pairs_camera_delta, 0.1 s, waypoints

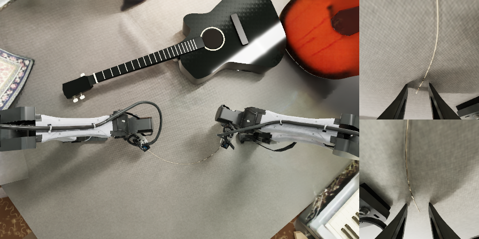R 230 21 823, -4 8 100, -91 -41 0, 37. L -202 38 803, -4 8 100, -80 60 -8, 37. Camera 825, 4 -8 -100

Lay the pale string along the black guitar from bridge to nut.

R: position x=+3 y=+1 z=+4 rotation rx=-0.4 ry=+0.5 rz=+1.0 grip=-1 | L: position x=-5 y=-2 z=+4 rotation rx=-0.5 ry=-1.0 rz=-1.3 grip=-1
